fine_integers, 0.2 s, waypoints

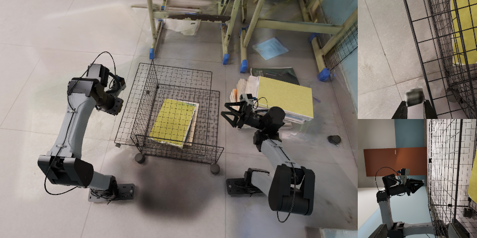R 271 -195 255, 44 90 1, -2 2 -100, 65. L 302 255 243, 25 -13 -96, -42 -91 2, 19. Camera -128 19 960, 46 -3 -89, -5 -100 0
27122,-19492,25523,-15275,3696,-3348,6491,30169,25468,24331,29693,-6427,4142,1857

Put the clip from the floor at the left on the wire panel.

27146,-19477,25503,-15272,3702,-3342,6482,33468,18430,26538,29392,-7324,4679,0
